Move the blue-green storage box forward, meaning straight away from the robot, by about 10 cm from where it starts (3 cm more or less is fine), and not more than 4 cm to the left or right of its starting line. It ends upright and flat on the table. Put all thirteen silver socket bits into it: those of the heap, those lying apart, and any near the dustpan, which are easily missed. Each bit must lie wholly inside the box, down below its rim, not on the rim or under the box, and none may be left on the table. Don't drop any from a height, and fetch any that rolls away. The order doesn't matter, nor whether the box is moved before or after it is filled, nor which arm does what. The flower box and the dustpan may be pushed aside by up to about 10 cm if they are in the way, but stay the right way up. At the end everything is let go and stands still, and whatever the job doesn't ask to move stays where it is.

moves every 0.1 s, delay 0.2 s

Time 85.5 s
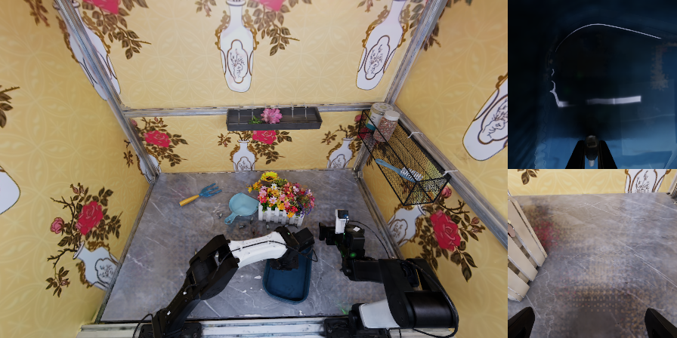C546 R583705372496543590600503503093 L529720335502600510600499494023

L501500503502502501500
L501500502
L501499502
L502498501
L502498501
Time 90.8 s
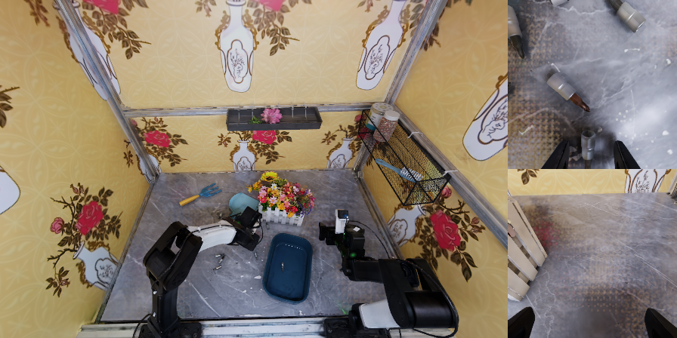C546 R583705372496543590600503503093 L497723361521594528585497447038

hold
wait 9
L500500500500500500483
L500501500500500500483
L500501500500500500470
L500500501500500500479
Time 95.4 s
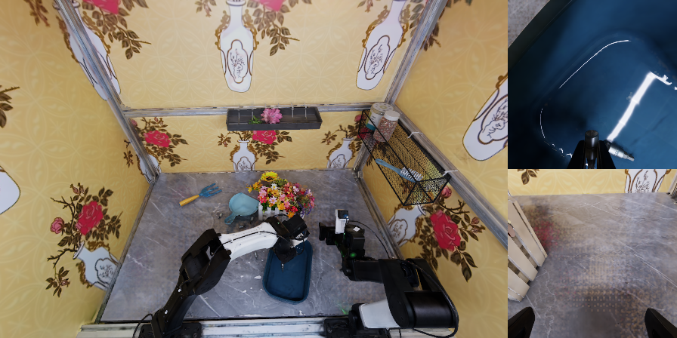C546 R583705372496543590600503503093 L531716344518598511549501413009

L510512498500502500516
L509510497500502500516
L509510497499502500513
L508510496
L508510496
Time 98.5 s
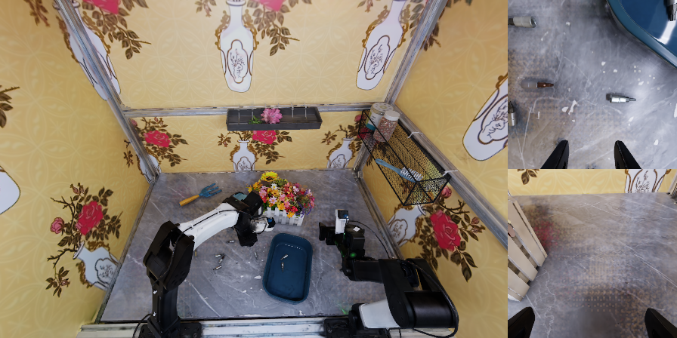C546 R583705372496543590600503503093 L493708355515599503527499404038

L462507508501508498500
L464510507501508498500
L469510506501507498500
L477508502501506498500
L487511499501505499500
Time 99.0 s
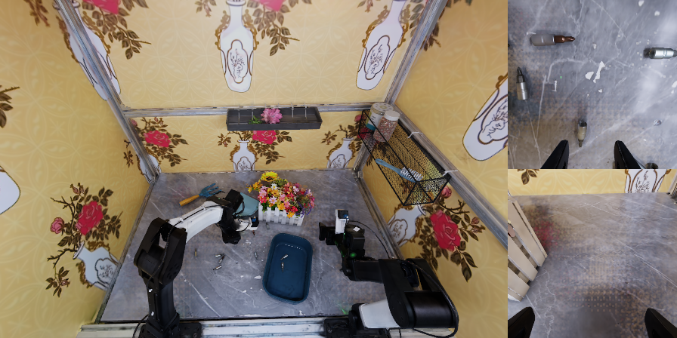C546 R583705372496543590600503503093 L479713360515599502522499402038

L494513497500503499500
L497515495
L497516495
L496515493
L496515493
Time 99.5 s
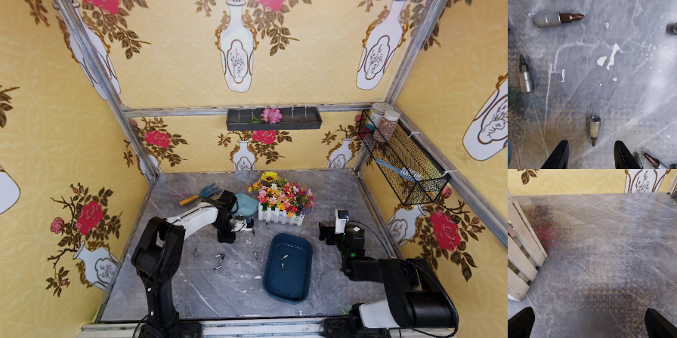C546 R583705372496543590600503503093 L476716362516599505517502401038

L497514493
L497515492
L497516491497500500500
L497514491497500500500
L497510491497500500500
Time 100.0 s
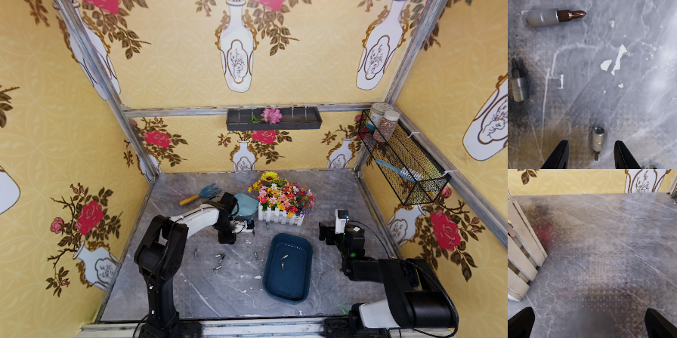C546 R583705372496543590600503503093 L476721362516599505517502401038

L497507491497500500500
L497506490497500500500
L496506490496500500500
L496506489496500500500
L497505491497500500500
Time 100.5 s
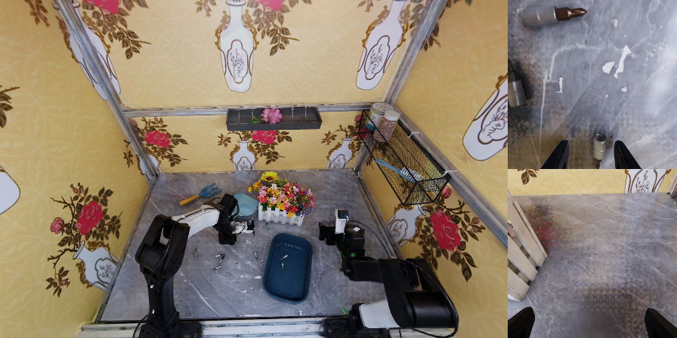C546 R583705372496543590600503503093 L476722363516598506516503401038

L497503494
L498500497
hold
hold
hold
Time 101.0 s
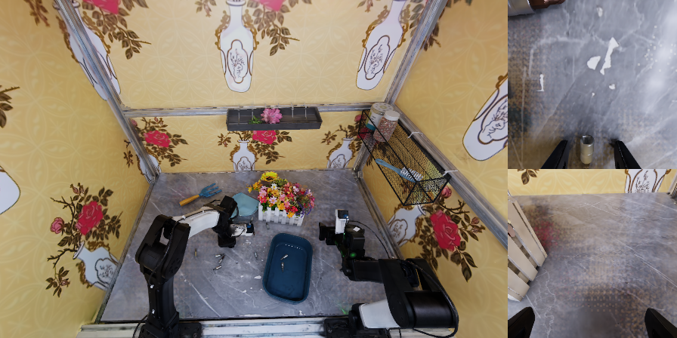C546 R583705372496543590600503503093 L476723360517599503516500401038

hold
hold
L500498501
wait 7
L500500501500500500482
L500500501500500500482
L500500501500500500470
L500500501500500500479
L500500501500500500492
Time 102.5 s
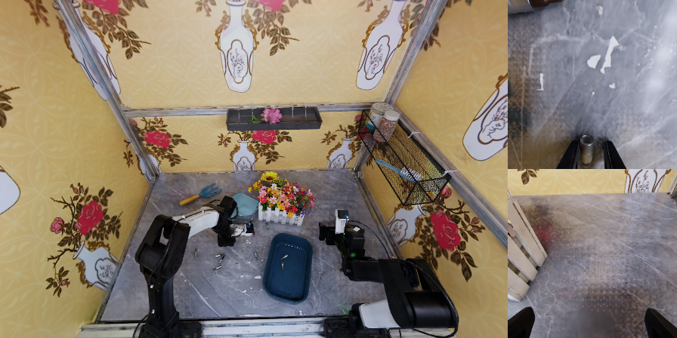C546 R583705372496543590600503503093 L476723360517599503516500401010

L500500501500500500492
L500500501500500500492
L501485499500496500492
L502469497500493501492
L511461490499488501492
L521458486500485501492
L528465480499483502492
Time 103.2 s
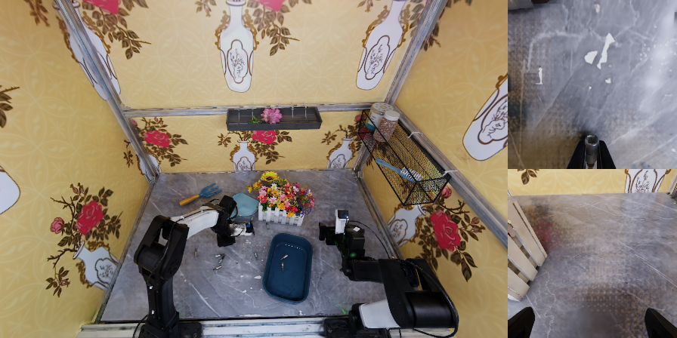C546 R583705372496543590600503503093 L475720359516599502520499402010

L530474474497481503492
L529478474497478503492
L528478476498476503492
L530477477499474503492
L531477478500474503492
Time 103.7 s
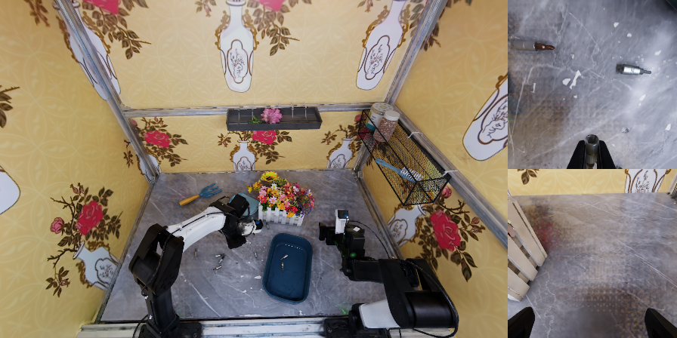C546 R583705372496543590600503503093 L488709350515599503538497408010

L531478478501473503492
L530480478501473503492
L530481478501472503492
L531483478501472502492
L531489478501472503492
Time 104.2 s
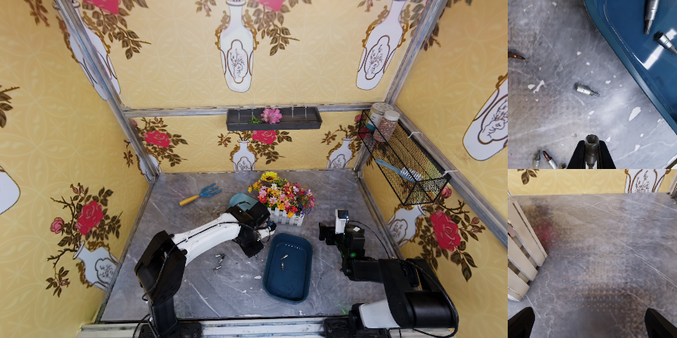C546 R583705372496543590600503503093 L501703341513599505558496419010

L530496477500472504492
L530505477499472505492
L530512478500472505492
L527520480501473505492
L525526482501474504492
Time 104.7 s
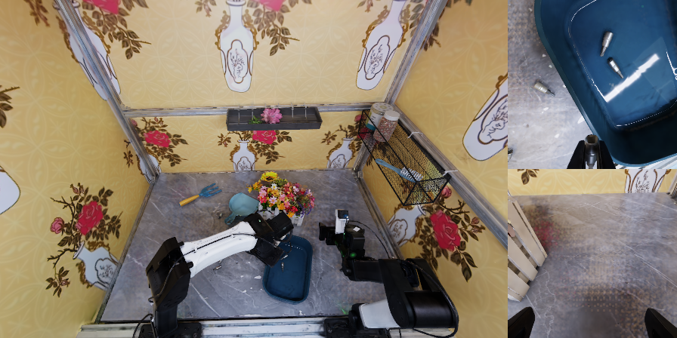C546 R583705372496543590600503503093 L517698330511599507580495440010

L520533488502476504492
L517535495503478503492
L514529500504482501492
L510528503505486501492
L506527503505489501492
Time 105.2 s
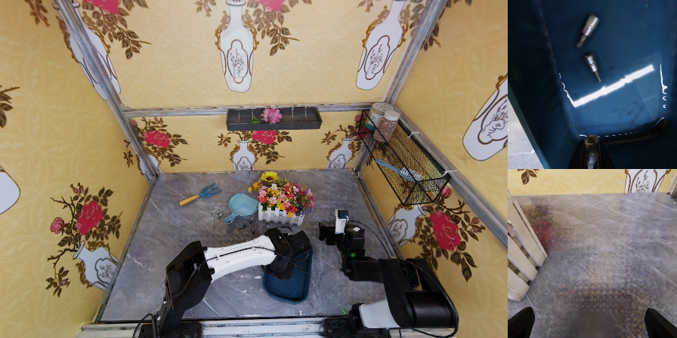C546 R583705372496543590600503503093 L523707323505600506591497459010

L503528502504491503492
L501528501503492503492
L501523501503494503492
L500521501503496503492
L500520501503497503492
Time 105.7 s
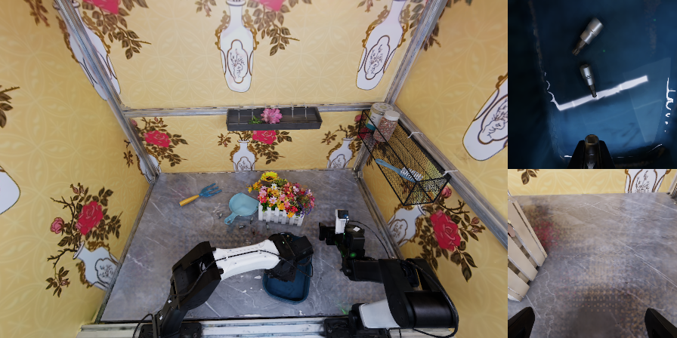C546 R583705372496543590600503503093 L526714324506599508596496471009

L499521501503498504492
L498522501503498504492
L498521501503498504492
L497518501503498504516
L497515501503498504516
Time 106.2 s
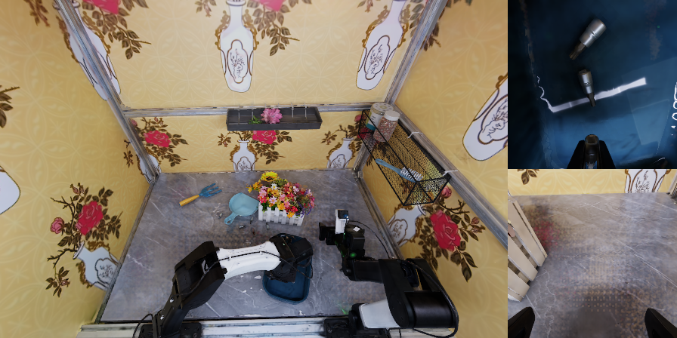C546 R583705372496543590600503503093 L526717324507599508596496473009

L497513501503499505513
L496513500503499505500
L496513500503499505500
L496512500503499505500
L497510500502499504500
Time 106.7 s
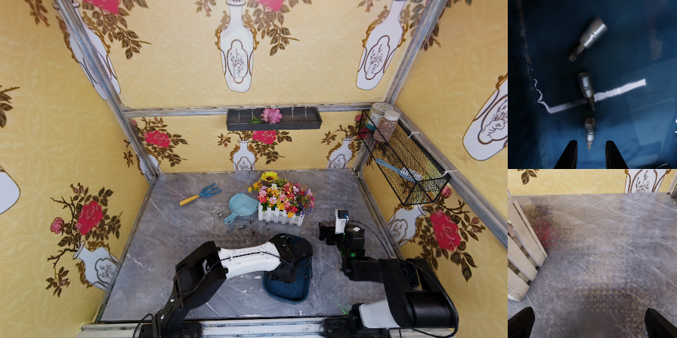C546 R583705372496543590600503503093 L526718324507599509596496473024

L497507500502499503500
L498502501
hold
hold
hold
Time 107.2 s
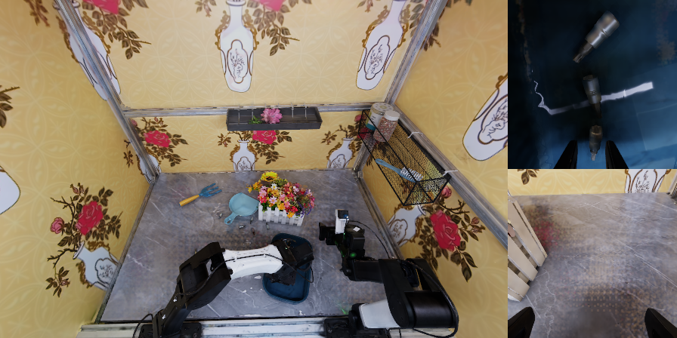C546 R583705372496543590600503503093 L526721324503599511597500474024

hold
L499483498
L499465498499500499500
L495446503
L493429509499500496500
L486430515500500495519
L478439519499500495518
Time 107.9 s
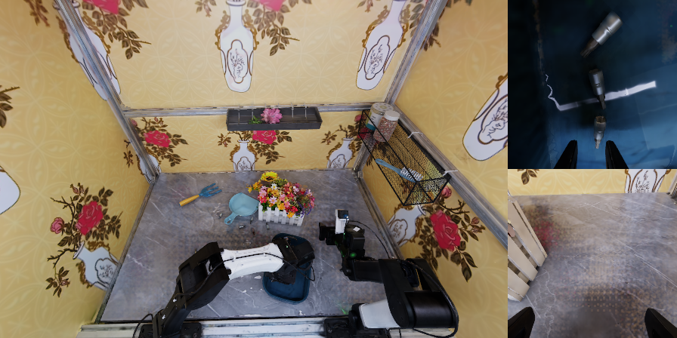C546 R583705372496543590600503503093 L525714324501599511597502474024

L469458524498500497510
L467470526497501498500
L468479527497502497500
L468485526498503497500
L469495524498503496500
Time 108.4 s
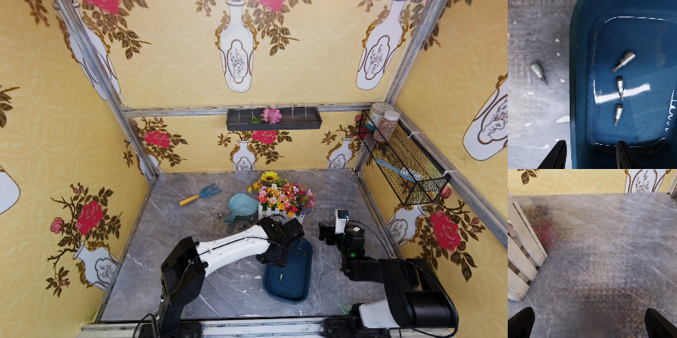C546 R583705372496543590600503503093 L517701334503599511598499478042

L472502523499503495500
L479511521499503494500
L487516520501504493500
L496520516502504492500
L502522513502504492500
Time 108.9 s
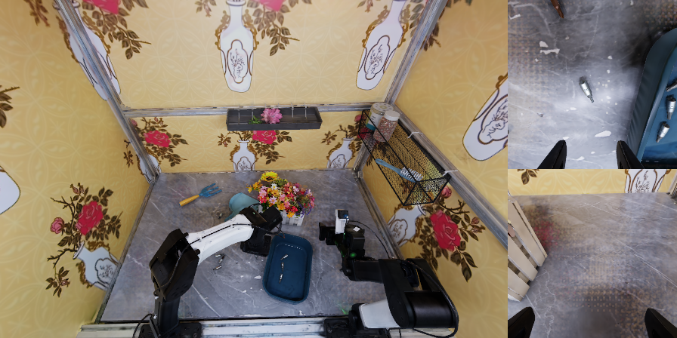C546 R583705372496543590600503503093 L502706342501600507598500480042

L506516511502503492500
L508515510502502493500
L508515509501502494500
L506516507500501496500
L505514506500501496500
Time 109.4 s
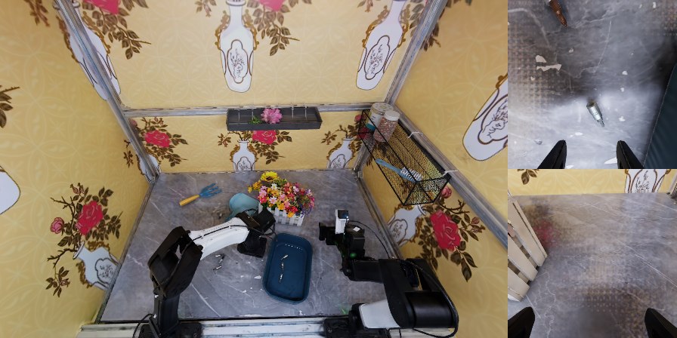C546 R583705372496543590600503503093 L500715345505600508597497478042

L504510506500501496500
L503508505500501497500
L504507505500501497500
L503508505499501497500
L502509504
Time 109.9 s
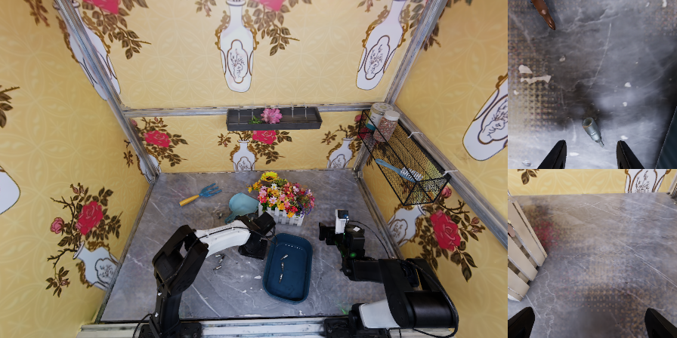C546 R583705372496543590600503503093 L501720345506599509597496477042

L502507504
L502504503
L502501503
L501500503
L501500502
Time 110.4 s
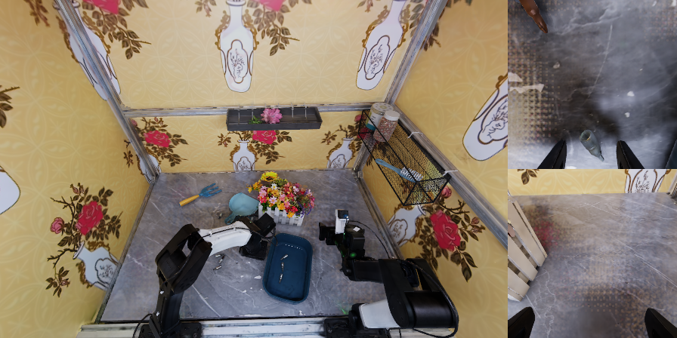C546 R583705372496543590600503503093 L502723346506599509597496477042

L501500502
hold
hold
hold
hold
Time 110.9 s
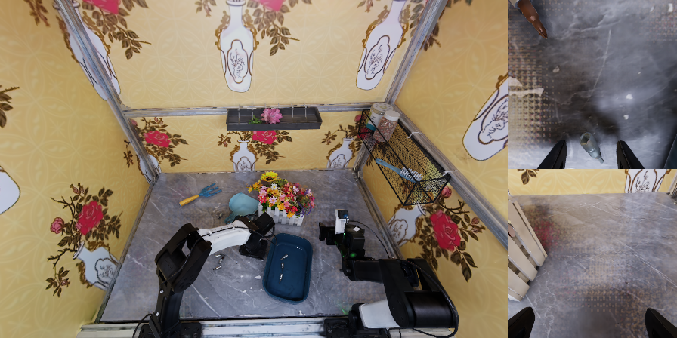C546 R583705372496543590600503503093 L502723347508599508597494477042

hold
L500502501500500500478
L499503501500500500478
L499503501500500500468
L499501500500500500480
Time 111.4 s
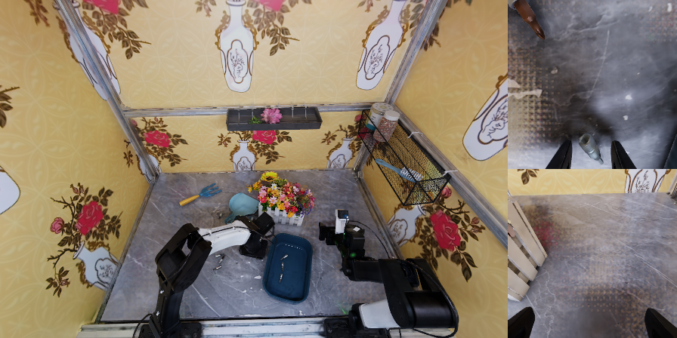C546 R583705372496543590600503503093 L502723347509599508597494476021

L500501500501500501488
L499501499500500501491
L499500500500500501491
L500500500501500501491
L499483499501498501491
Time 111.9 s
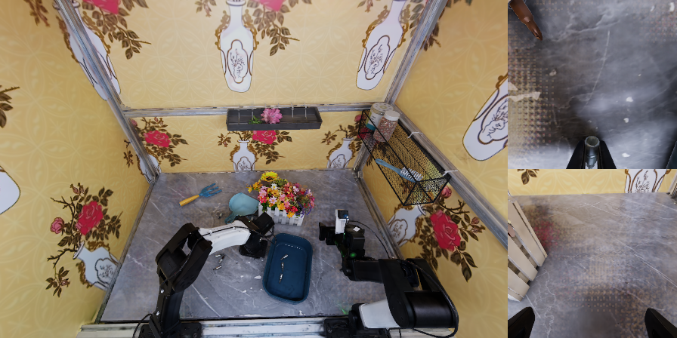C546 R583705372496543590600503503093 L502724347509599508597493476010

L498467498501497501491
L504447497503495501491
L512428497505493500491
L521427497507492499491
L524437491506492500491
L525458484503491502491
L526471482502490504491
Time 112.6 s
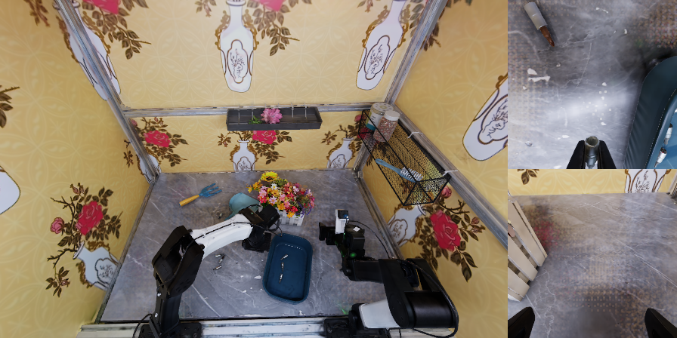C546 R583705372496543590600503503093 L508706347509599512598494481010

L530485484502490504491
L532496484502490504491
L531504485502489504491
L531505487503489503491
L531509490504489502491
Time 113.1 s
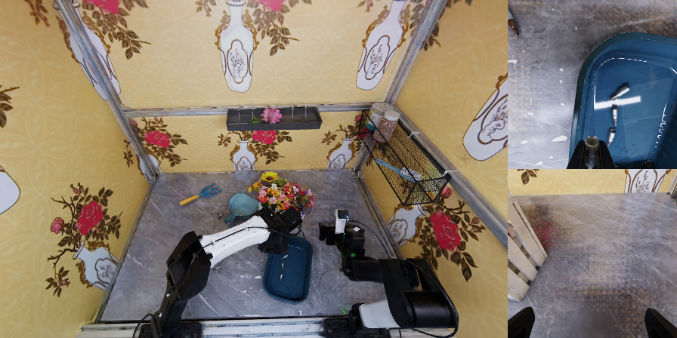C546 R583705372496543590600503503093 L522702341505599514599497488010

L529513491505490502491
L523519493505490501491
L518521495505491501491
L513515499505492500491
L511513502505494499491
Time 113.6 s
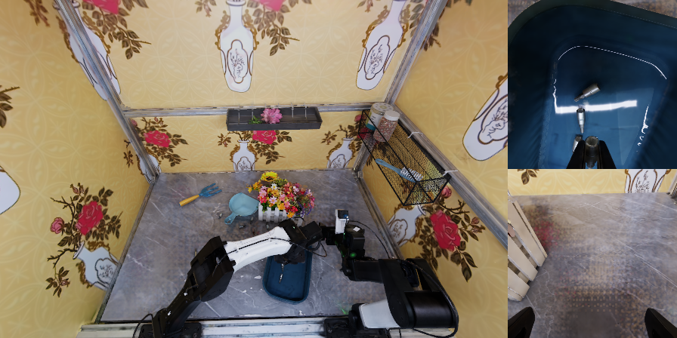C546 R583705372496543590600503503093 L533710337501599516600500496010

L509510503505495498491
L508509503504496498491
L505510501504496499491
L504510500503497500491
L502510499503498501491
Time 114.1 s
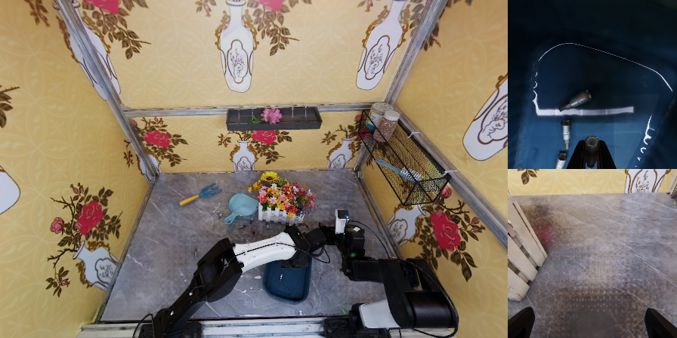C546 R583705372496543590600503503093 L536716337501598519600499501010

L502509500
L501509500
L501509501
L500507501
L500504500502499501515
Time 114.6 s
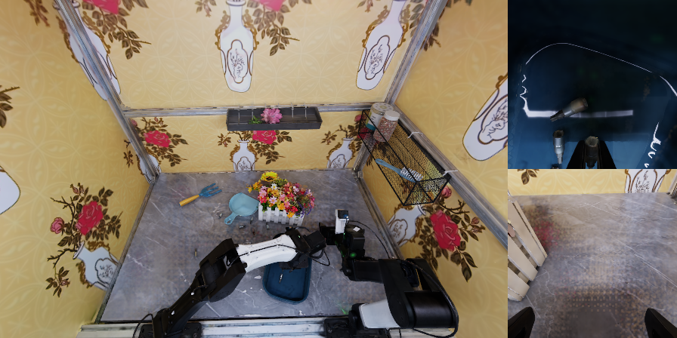C546 R583705372496543590600503503093 L536720337500598520600499502010

L500501500502499500515
L500500500502499501513
hold
hold
hold
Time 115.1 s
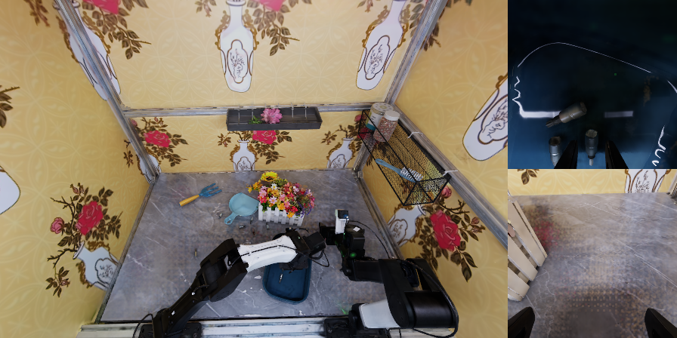C546 R583705372496543590600503503093 L536721337500598520600499502024

hold
hold
hold
hold
hold
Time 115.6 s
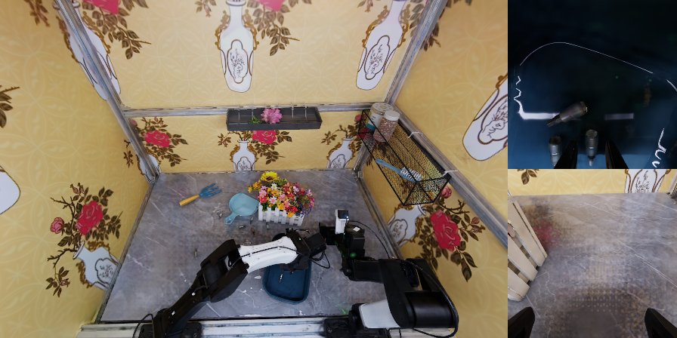C546 R583705372496543590600503503093 L536721337499598522600500503024

L501498501
hold
hold
hold
hold
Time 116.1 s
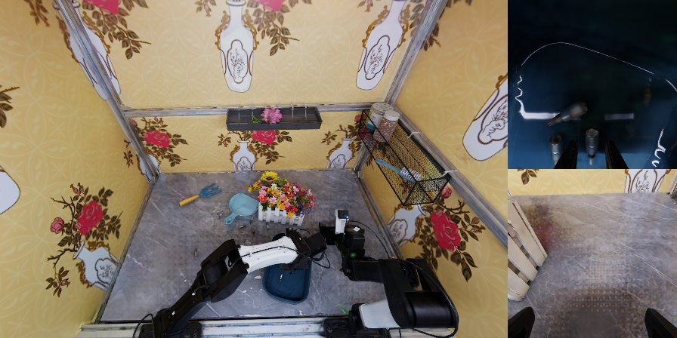C546 R583705372496543590600503503093 L536721337499598522600500503024

L498482499500499499500
L497464499501497499500
L490445500503495499500
L484429503505494499500
L474430504506494499515
L468435506507494499515
L460452508507494500508
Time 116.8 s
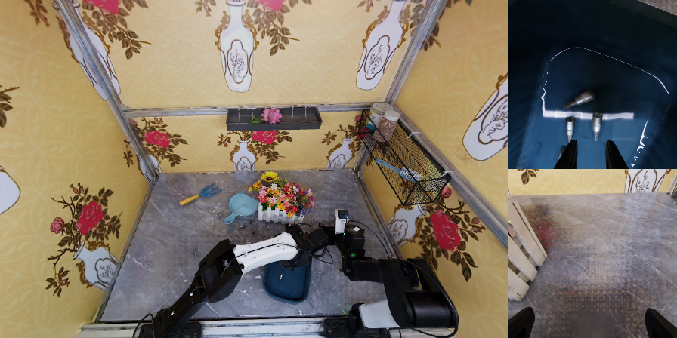C546 R583705372496543590600503503093 L535710337497597523600501506027

L453468512506493501500
L449486518505493502500
L452494523506493501500
L460500527508494499500
L467502530509495497500
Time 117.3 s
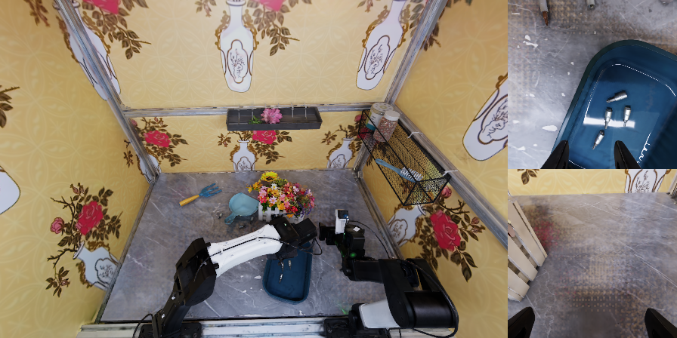C546 R583705372496543590600503503093 L520697340493596529599503514038

L473505534510496496500
L476507537511497496500
L480508540511497496500
L484509541511497496500
L488509543511497496500
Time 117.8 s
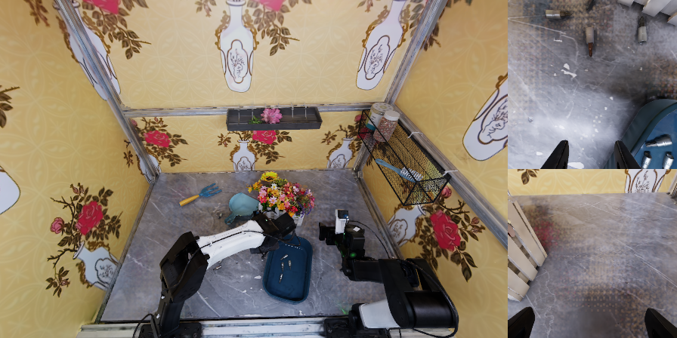C546 R583705372496543590600503503093 L504705351487593534597505523038

L490513543511498497500
L492521541510498499500
L493527536508498501500
L496523528506499501500
L497520521506500500500
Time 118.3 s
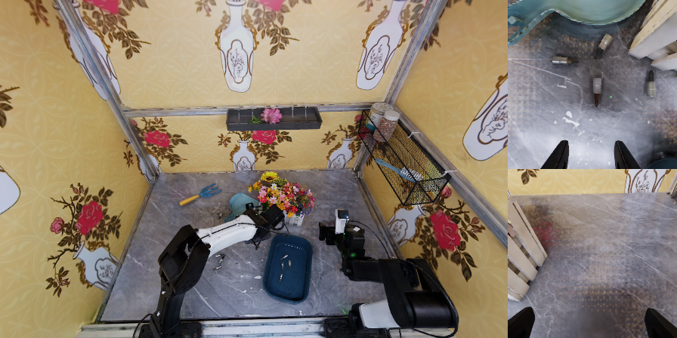C546 R583705372496543590600503503093 L500711365487590542596501529038

L498516517505500500500
L498515514505500500500
L497516512504500500500
L496513510
L495510509
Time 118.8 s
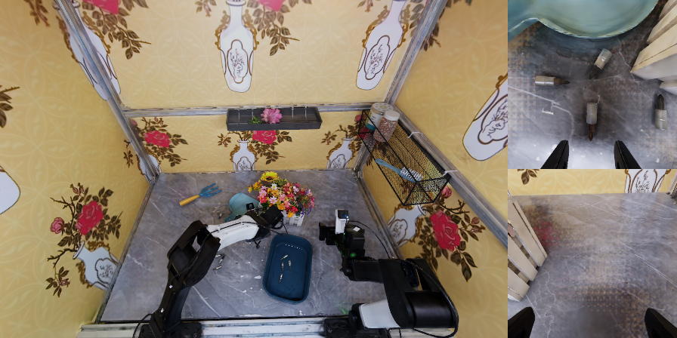C546 R583705372496543590600503503093 L500717370486588545596500530038

L494510509
L493511508
L493512508
L493512507
L494509506
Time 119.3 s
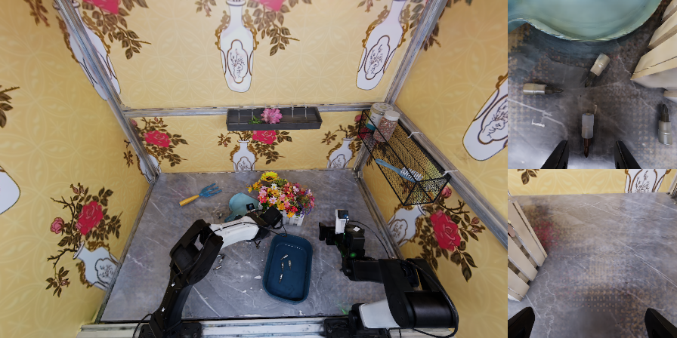C546 R583705372496543590600503503093 L500720372486587547595499530038

L494506505
L494504503
L494504503
L494504503
L494504502
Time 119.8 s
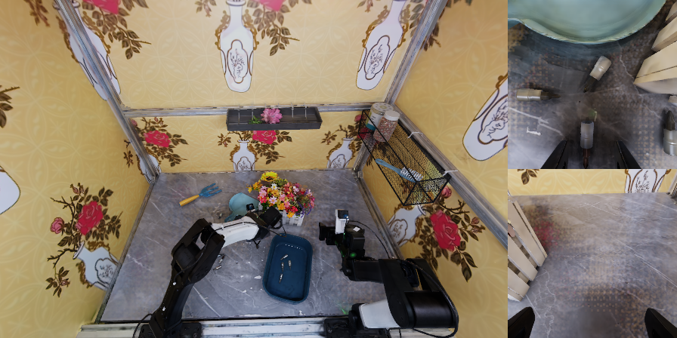C546 R583705372496543590600503503093 L500722373486587547596499530038

L495503502
L497501502
hold
hold
hold
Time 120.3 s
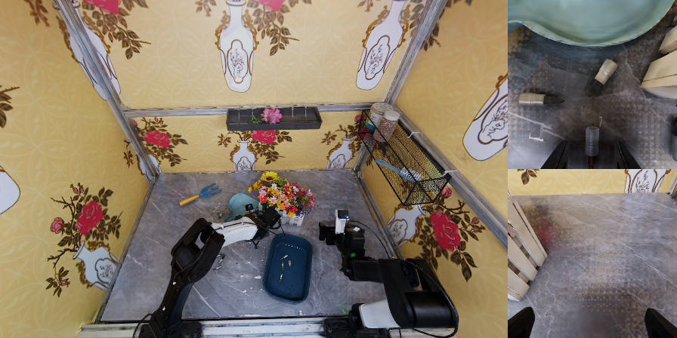C546 R583705372496543590600503503093 L499723373486587548596500529038

hold
hold
L500501499499500500482
L500502499499500500482
L500502499499500500470
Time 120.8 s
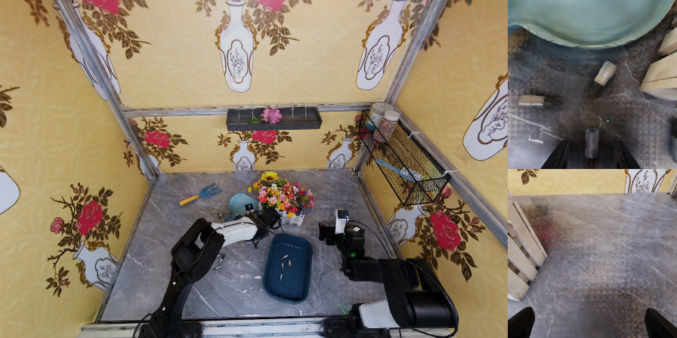C546 R583705372496543590600503503093 L499723374486586548596500529031

L502502498499500500479
L502501498499500500492
L502501498499500500492
L502501498499500500492
L504487491
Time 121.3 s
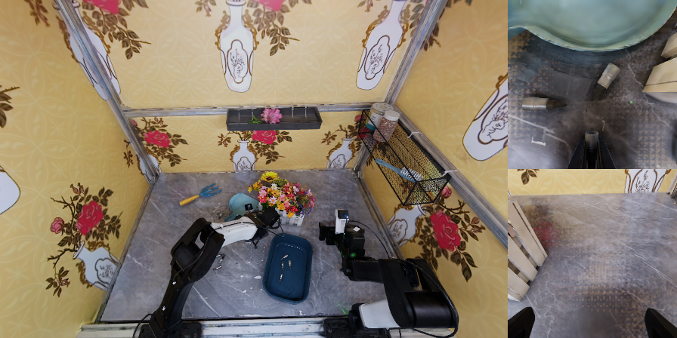C546 R583705372496543590600503503093 L498723374485586548595500530009

L505472484
L507463476
L509454472
L515450470503500496492
L516452468503500496492
L516457468503499497492
L517461468503498498492
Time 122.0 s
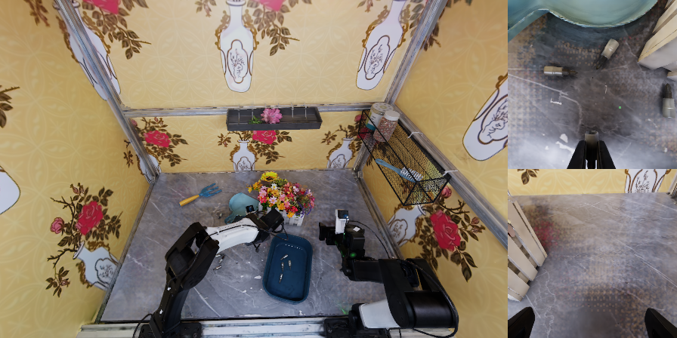C546 R583705372496543590600503503093 L501714364485588546596502528009

L522461472503498498492
L526459475504497498492
L531461480504497498492
L533468483504497499492
L533486488502497501492
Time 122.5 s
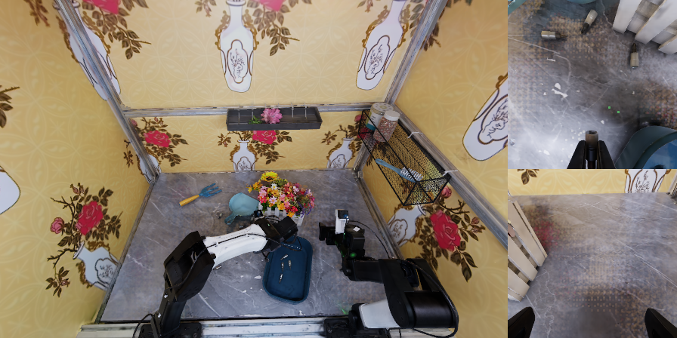C546 R583705372496543590600503503093 L511703353487588546596499527009

L532501491501497503492
L527515495501497504492
L525520498501498503492
L519525499
L515524501
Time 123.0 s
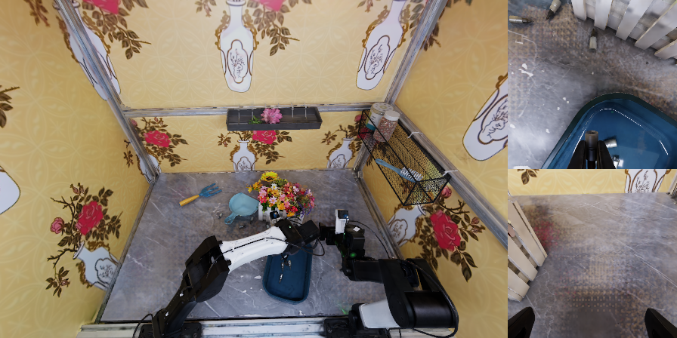C546 R583705372496543590600503503093 L525705350486588546596500529009

L512517501503499499492
L512513502504499497492
L511512502504500497492
L508513501504500498492
L506515500503500500492
